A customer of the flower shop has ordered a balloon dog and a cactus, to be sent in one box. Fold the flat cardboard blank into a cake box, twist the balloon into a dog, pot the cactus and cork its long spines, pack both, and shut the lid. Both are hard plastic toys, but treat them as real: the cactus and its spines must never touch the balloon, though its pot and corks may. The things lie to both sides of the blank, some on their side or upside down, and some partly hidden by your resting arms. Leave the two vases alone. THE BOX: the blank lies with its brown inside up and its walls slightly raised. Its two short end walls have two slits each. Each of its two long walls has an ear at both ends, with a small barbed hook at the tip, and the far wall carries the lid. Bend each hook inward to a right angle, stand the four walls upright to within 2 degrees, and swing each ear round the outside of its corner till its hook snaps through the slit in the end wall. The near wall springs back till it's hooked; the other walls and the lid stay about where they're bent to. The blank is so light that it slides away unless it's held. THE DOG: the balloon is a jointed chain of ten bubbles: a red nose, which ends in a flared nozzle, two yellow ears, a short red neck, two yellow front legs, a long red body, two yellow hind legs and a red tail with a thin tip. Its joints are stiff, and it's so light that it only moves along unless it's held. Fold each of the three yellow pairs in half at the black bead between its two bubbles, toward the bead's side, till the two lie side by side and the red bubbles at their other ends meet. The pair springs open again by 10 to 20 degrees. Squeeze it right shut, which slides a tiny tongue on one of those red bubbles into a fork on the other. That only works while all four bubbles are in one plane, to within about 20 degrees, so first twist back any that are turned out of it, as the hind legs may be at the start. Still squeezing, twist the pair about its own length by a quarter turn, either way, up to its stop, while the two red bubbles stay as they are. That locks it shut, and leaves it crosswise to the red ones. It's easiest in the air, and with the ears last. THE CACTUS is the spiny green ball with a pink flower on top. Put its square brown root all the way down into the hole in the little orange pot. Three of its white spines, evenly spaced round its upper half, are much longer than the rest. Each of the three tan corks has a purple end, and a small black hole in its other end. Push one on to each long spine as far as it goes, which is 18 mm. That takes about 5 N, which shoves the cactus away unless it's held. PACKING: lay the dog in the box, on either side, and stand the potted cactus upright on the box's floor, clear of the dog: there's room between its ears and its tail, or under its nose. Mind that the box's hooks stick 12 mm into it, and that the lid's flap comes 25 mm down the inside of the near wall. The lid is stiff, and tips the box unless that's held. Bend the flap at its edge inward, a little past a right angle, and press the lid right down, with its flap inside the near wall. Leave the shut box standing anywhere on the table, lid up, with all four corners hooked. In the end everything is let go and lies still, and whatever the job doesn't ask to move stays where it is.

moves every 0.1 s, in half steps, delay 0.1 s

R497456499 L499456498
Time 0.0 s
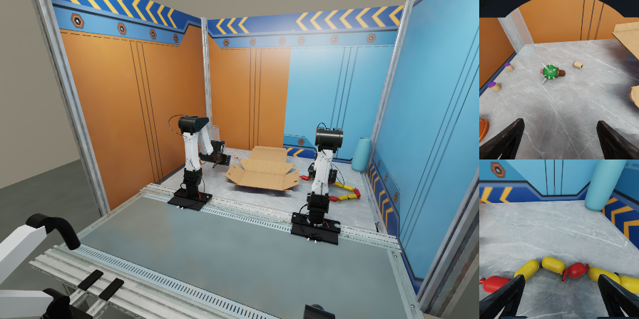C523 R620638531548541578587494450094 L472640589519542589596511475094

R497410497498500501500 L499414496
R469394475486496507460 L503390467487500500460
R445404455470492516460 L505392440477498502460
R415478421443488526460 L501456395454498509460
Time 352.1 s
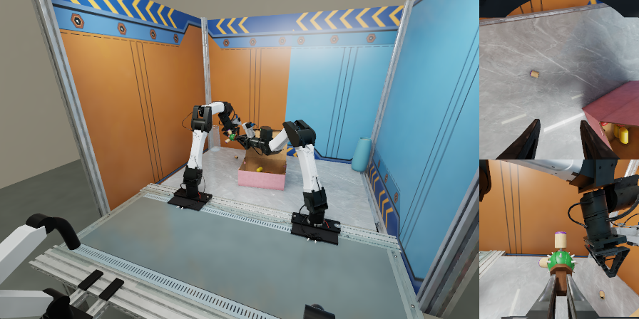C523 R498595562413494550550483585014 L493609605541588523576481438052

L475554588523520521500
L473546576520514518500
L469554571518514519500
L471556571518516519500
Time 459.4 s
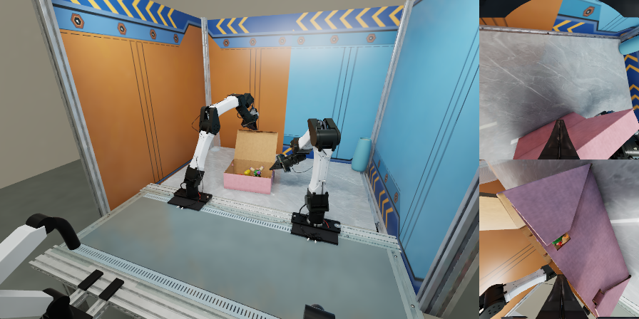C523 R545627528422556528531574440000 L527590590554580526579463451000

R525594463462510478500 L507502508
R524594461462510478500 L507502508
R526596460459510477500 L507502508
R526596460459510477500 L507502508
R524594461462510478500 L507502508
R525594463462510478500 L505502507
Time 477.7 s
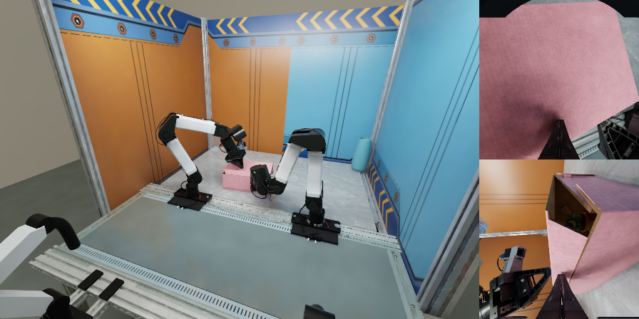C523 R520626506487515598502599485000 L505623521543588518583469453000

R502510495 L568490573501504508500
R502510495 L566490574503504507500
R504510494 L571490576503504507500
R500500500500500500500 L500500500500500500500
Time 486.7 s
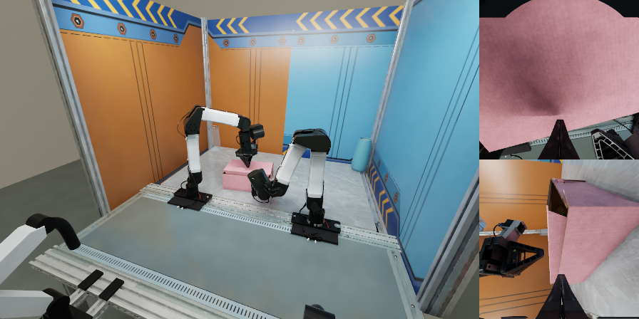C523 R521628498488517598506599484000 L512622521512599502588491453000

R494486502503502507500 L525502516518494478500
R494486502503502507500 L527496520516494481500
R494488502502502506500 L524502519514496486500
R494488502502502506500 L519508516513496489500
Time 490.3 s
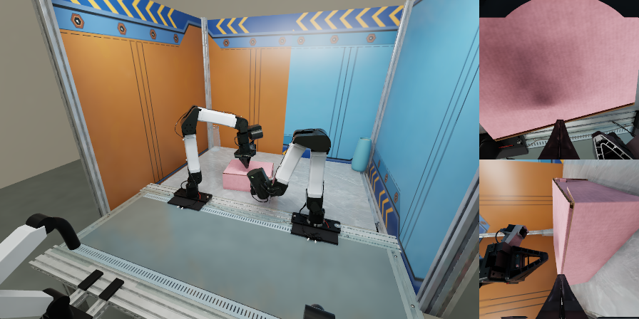C523 R520626499489515598503599485000 L511621519514599506588490454000

L536472523512498481500
L536472523513498482500
L536472523513498482500
L536472523512498481500
L536474523512498481500
L536474523512498481500
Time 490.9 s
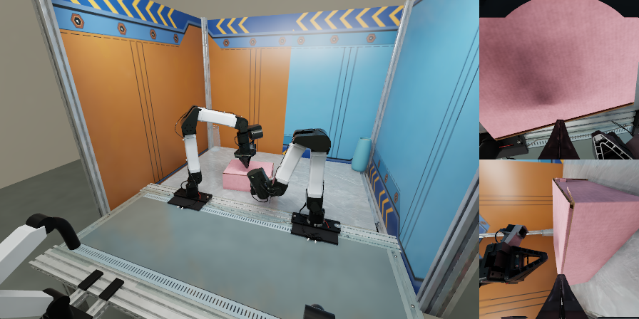C523 R520626499489515598503599485000 L511621519514599506588490454000

L536474521513498482500
L536474521513498482500
L531476520513498482500
L529478521511498485500
L529480521511498485500
L529480519511498485500
L529480519511498485500
L529480519511498485500
L529480519511498485500
L529480519511498485500
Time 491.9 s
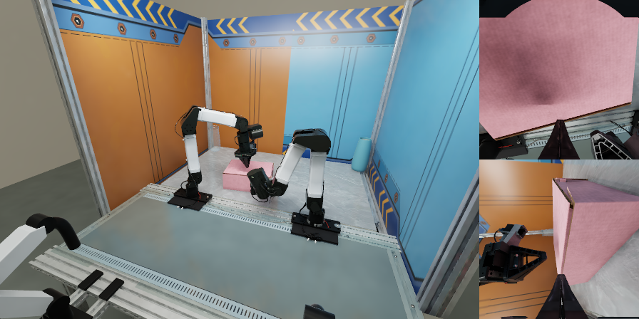C523 R520626499489515598503599485000 L512621520515599506588489454000

L526480518510498486500
L520482514508498488500
L512488508506498493500
L507492506504498494500
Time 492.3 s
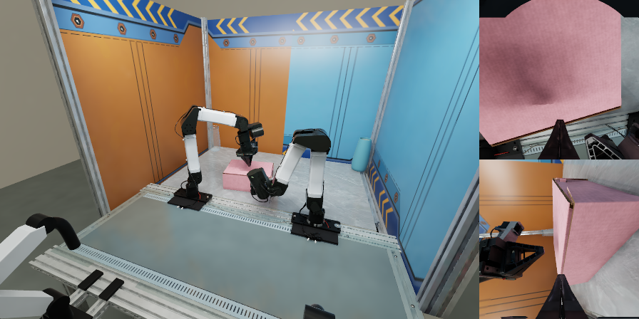C523 R520626499489515598503599485000 L515619521519598510588487454000

L504492505
L503492503
L503492503
L501492502
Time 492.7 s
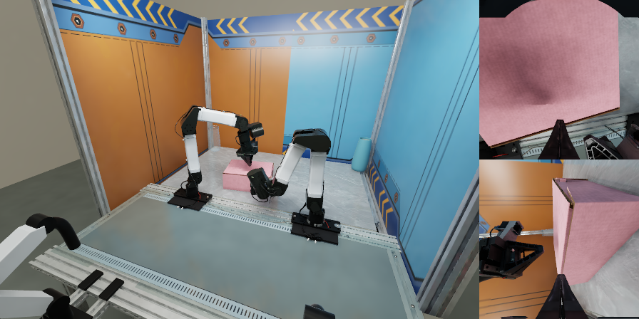C523 R520626499489515598503599485000 L515619522520597510588487455000

L501492502
R518490497494492500500 L482472513504502492500
R535480496487482500500 L462454525504504488500
R548478491482474498500 L447440530503508484500
R552494491478470491500 L429446533502510482500
R548514486473464480500 L423462529499514485500
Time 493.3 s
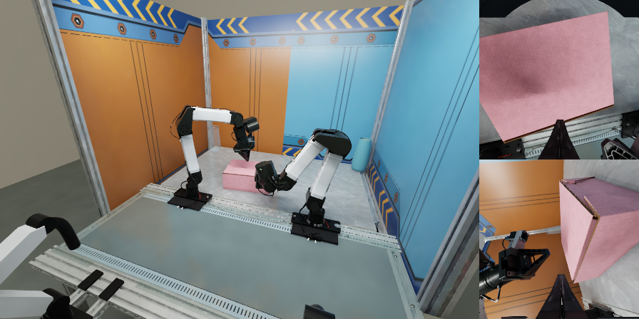C523 R526617499482516597493598483000 L511612527527595514587481455000

R543526484473462474500 L421480523498518488500
R542534482472460470500 L422498521498520488540
R539542479469458469500 L422510521498522488540
R537546480469456469500 L425514517499522485540
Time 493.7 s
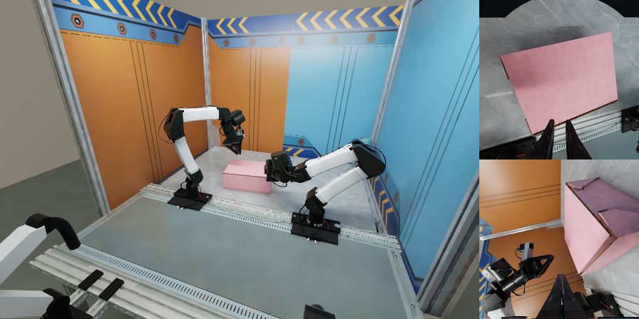C523 R535610499470522593492596475000 L498607534535593515585475454027

R531540480468454471540 L430512520500524483540
R523530483467450476540 L434512518499526481540
R517518483470448482540 L438512517499526481528
R511516485470444488540 L440512516500528478512
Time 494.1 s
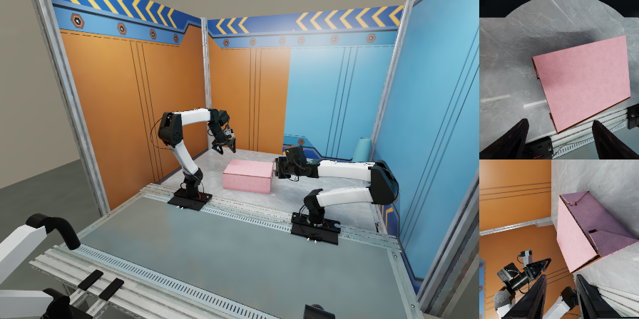C523 R546610501462534586501593464043 L484609541540590514583470453086

R505514485471440492540 L441512514500530477500
R499508485473438495528 L443510513502530476500
R492502490475436501512 L447510511502532476500
R492496495478436504500 L447512513501532474500
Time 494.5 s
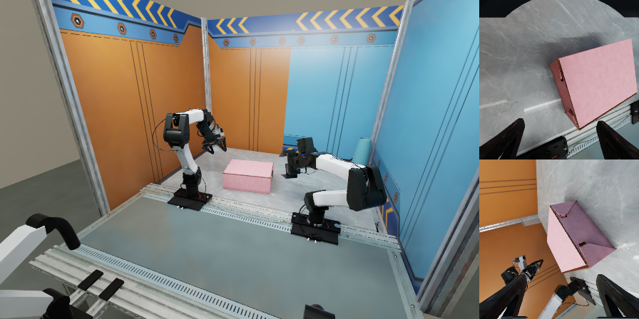C523 R555611505454548575510586451092 L470610548547587514579465451093

R495490498484438508500 L450508515501530474500
R500488504485440510500 L477498507504526477500
R503488507485442512500 L504488499507522480500
R503486507487448511500 L520484490507518485500
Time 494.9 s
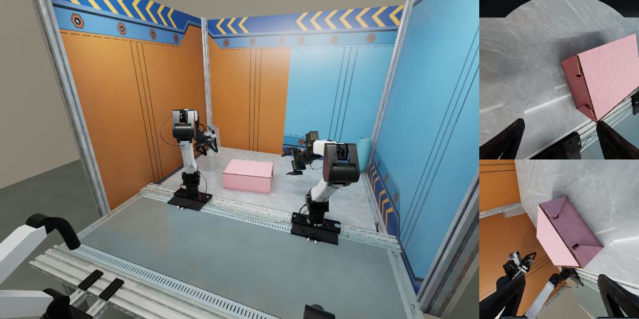C523 R560611510441558556520578441093 L459614552553584509574459446093

R492488495493458511500 L520484490505512485500
R491492486494464513500 L516486492503508486500
R493492488492470514500 L515486494501506487500
R499492498490476512500 L515488494502504489500
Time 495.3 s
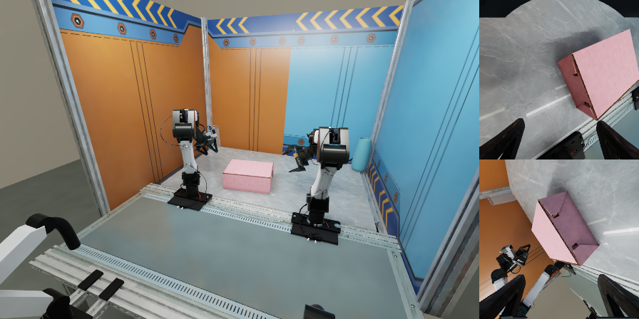C523 R563610513433560543529575440093 L460613552555583508570459442093

R497494497490478512500 L517488494500504489500
R495492493492480514500 L515488494500504489500
R498492494490482514500 L513488495500502489500
R499492496490484514500 L513488495500502489500
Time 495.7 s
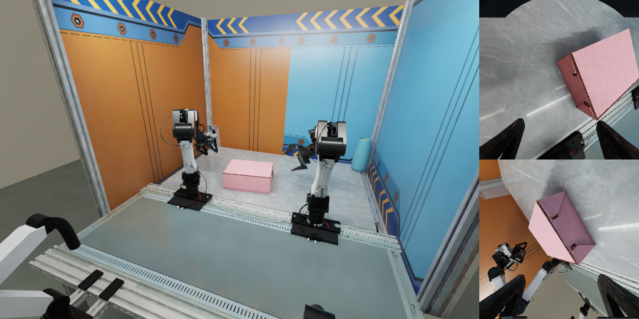C523 R566610515430562536534572440093 L460613552555583508570459442093

R497492497490484514500 L513488495500502489500
R491494493493488515500 L513488495500502489500
R487494488493492515500 L513488495500502489500
R484492487496494517500 L513490495500502489500
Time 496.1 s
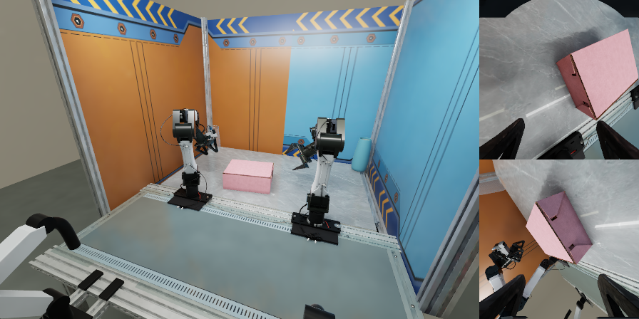C523 R567610517429563531537571440093 L460613551556582508570458442093

R485492489496496517500 L509492496502502493500
R486492490496496517500 L506494498
R488492492496496517500 L504496499
R488492492496496517500 L504498499
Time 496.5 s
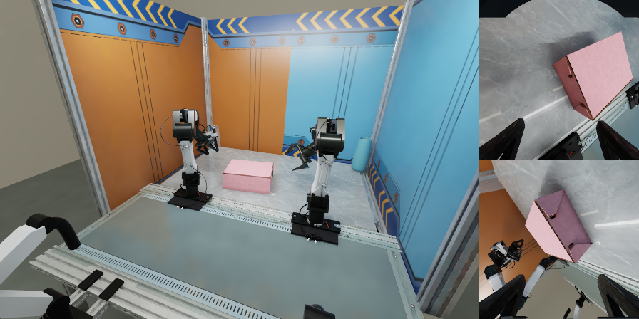C523 R567610516428563530537571440093 L461612551559581508568456441093

R486492492495496515500
R486492492495496515500
R487492494495496515500
R487492494495496515500
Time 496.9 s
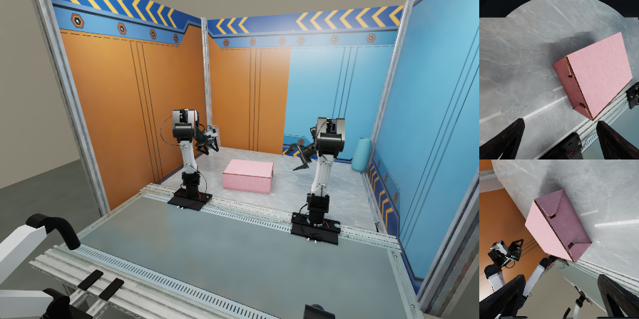C523 R567610516428563530537571440093 L462612551559581508568456441093

R487492494495496515500
R487494494495498515500
R487494494495498515500
R487494494495498515500
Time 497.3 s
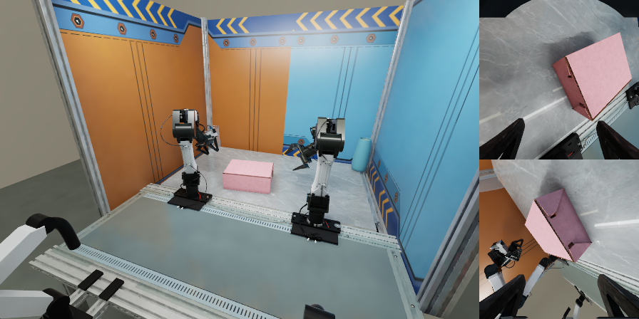C523 R567610516428563530537571440093 L462612551559580508568456441093

R487494494495498515500
R487494494495498515500
R487494494495498515500
R487496494497498514500
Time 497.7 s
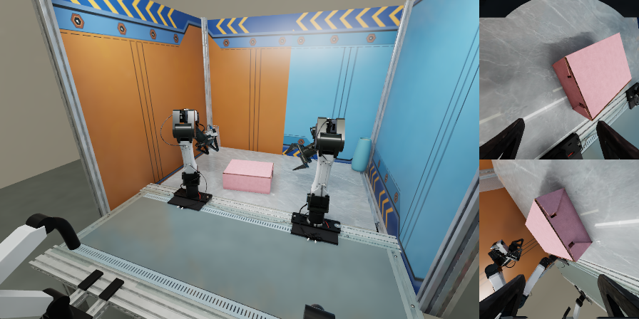C523 R567610516427562529537571440093 L462612551559580508568456441093

R490496495498498511500
R494498496498498507500
R497500497
R499502496
